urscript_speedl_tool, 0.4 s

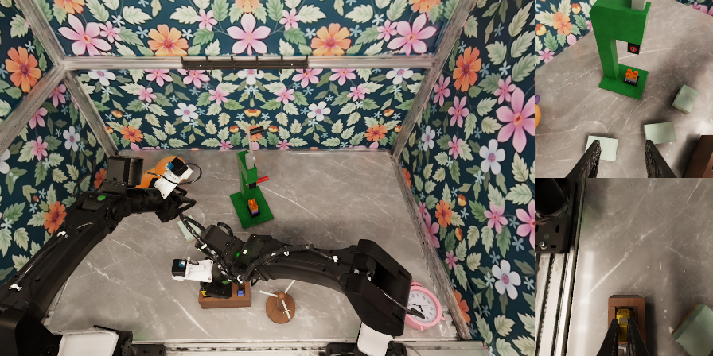R -168 758 273, -59 81 -2, -4 0 100, 7. L -218 641 462, 59 63 51, 65 1 -76, 40. Camera 885, -1 77 64, 100 1 0

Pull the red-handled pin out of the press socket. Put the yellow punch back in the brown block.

speedl(in_tool([-0.010, 0.003, 0.014, 0.00, 0.00, 0.00]), a=5) # right
rq_move(255) # right
speedl(in_tool([0.000, 0.000, 0.000, 0.00, 0.00, 0.00]), a=5) # left
rq_move(144) # left
